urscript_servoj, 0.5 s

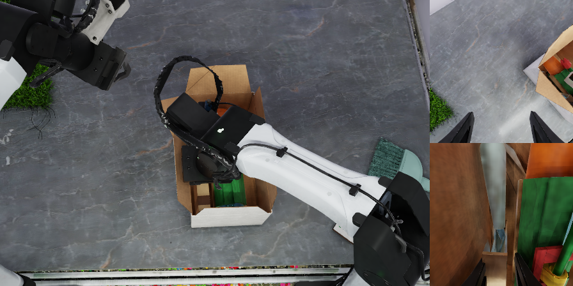R joints 49 103 79 -57 -1 45, 235 -27 80, 8 12 -99, 8 -99 -12, 33. L joints -19 100 104 -67 11 12, 384 137 235, 36 -33 -87, -57 -82 7, 66. Camera 0 -2 850, 36 -6 -93, -2 -100 5
servoj([0.8582, 1.7971, 1.3720, -0.9956, -0.0202, 0.7868]) # right
rq_move(165) # right
servoj([-0.3314, 1.7487, 1.8192, -1.1636, 0.1950, 0.2140]) # left
rq_move(74) # left

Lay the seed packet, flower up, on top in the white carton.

servoj([0.8441, 1.7188, 1.6835, -1.3740, -0.0247, 0.7727]) # right
rq_move(161) # right
rq_move(76) # left
